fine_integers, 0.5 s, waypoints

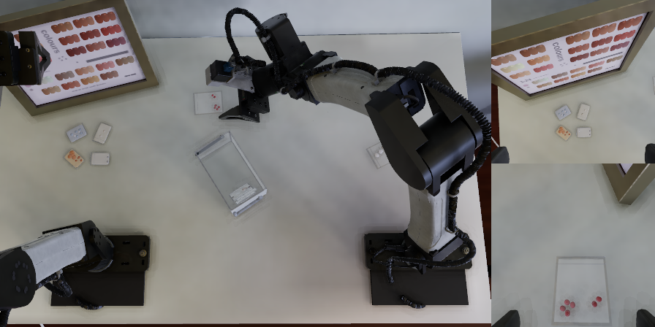R 311 65 37, -7 82 -57, 100 8 -1, 80. L 278 350 296, 44 -3 -90, -3 -100 1, 93. Camera 2 0 851, 20 2 -98, -1 -100 -3
31090,6457,3692,-15662,-16926,-8069,7976,27780,35019,29566,30398,-458,7013,9301

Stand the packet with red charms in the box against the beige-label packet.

31400,6626,1123,-15453,-16409,-8331,8020,27777,35000,29593,30383,-423,6965,9378
